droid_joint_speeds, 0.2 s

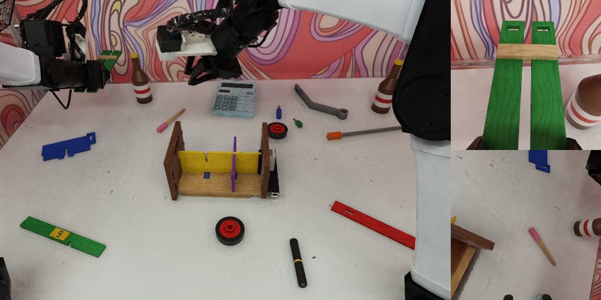R joints 34 113 110 -49 -26 -77, 383 38 220, 21 66 -72, 81 30 51, 19. L joints 3 115 77 11 5 5, 573 318 127, 88 -5 -48, -7 -100 -2, 56. Camera -127 -34 495, 74 2 -68, 0 -100 -3

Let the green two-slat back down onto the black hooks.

[0.00, 0.00, 0.00, 0.00, 0.00, 0.00, 0.81, -0.12, -0.18, 0.08, -0.23, 0.11, 0.03, 0.84]
